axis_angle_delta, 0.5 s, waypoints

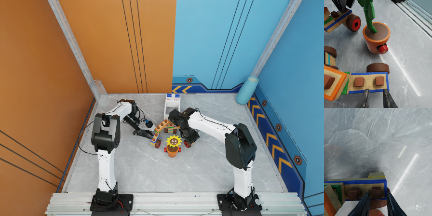R 302 -103 89, 15 -29 -95, -86 -50 2, 26. L 318 130 92, -36 -70 -62, -89 45 1, 21. Camera -135 58 871, 65 1 -76, 0 -100 -1

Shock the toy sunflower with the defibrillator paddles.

right position: 0.4 -0.1 -0.2; rotation: 0.52 -0.82 0.25 2.0; gripper: 2.7
left position: 0.0 0.0 0.0; rotation: 0.36 0.77 -0.53 0.1; gripper: 2.1
